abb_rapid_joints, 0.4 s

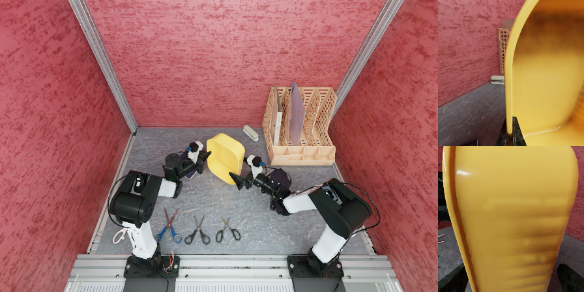R joints 32 100 30 69 -21 2, 344 -25 178, 61 79 -1, 79 -61 -4, 92. L joints -14 104 39 65 36 0, 416 102 180, 65 -76 -2, -76 -65 1, 4. Camera -124 65 892, 63 -1 -78, 0 -100 1
T_ROB_R: MoveAbsJ [31.5,100.5,30.5,69.4,-20.7,2.3], vmax, fine, tool0;
T_ROB_R: g_MoveTo 92.2;
T_ROB_L: MoveAbsJ [-13.5,104.5,38.8,64.5,36.0,0.1], vmax, fine, tool0;
T_ROB_L: g_MoveTo 3.9;

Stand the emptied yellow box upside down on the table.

T_ROB_R: MoveAbsJ [31.6,101.7,31.9,69.2,-20.1,2.7], vmax, fine, tool0;
T_ROB_R: g_MoveTo 50.3;
T_ROB_L: MoveAbsJ [-13.5,104.5,38.8,64.4,36.2,0.1], vmax, fine, tool0;
T_ROB_L: g_MoveTo 0.0;
